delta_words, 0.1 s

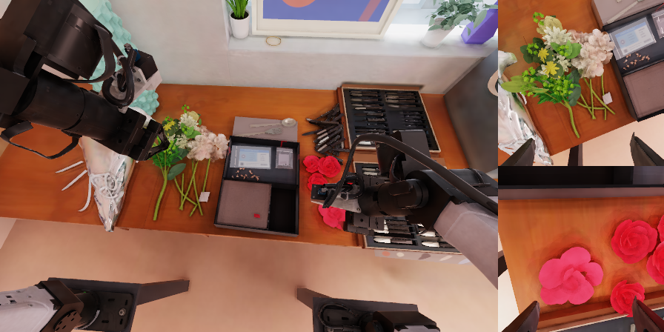R 202 502 138, -19 96 21, 16 -18 97, 77. L -199 329 222, 18 93 33, 88 0 -48, 78. Camera 572, -3 90 43, 100 3 0

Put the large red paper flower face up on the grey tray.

R left 1 down 4 away 1 tipnear 1 tipleft 1 open 1 L open 1
